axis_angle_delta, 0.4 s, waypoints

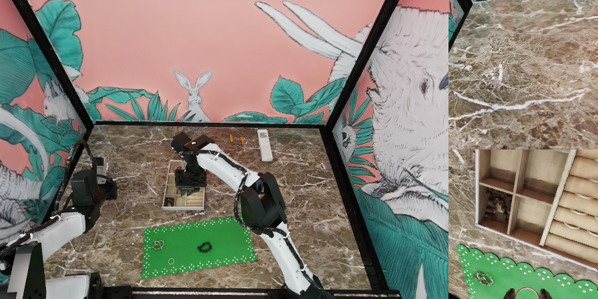R 321 70 103, -12 31 -94, 18 -93 -33, 18. L 358 351 118, 82 17 -55, 13 -99 -12, 24. Camera -111 -60 884, 63 -1 -78, 1 -100 2

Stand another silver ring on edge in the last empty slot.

right position: 1.6 -1.0 -1.7; rotation: -0.51 0.62 -0.60 8.3; gripper: 1.3
left gripper: 2.4
